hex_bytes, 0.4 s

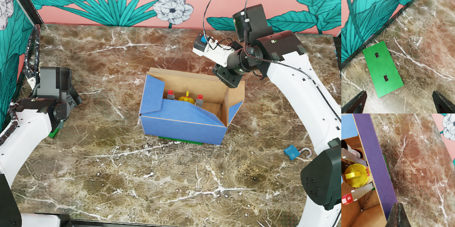R 107 667 430, -41 85 33, 47 -12 87, 0. L -361 750 380, -44 76 47, 78 7 62, 96. Camera 873, -2 91 42, 100 2 0

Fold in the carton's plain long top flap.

74A70D9A989D65EA9EFFF7D86C6A4A9E37D754C001
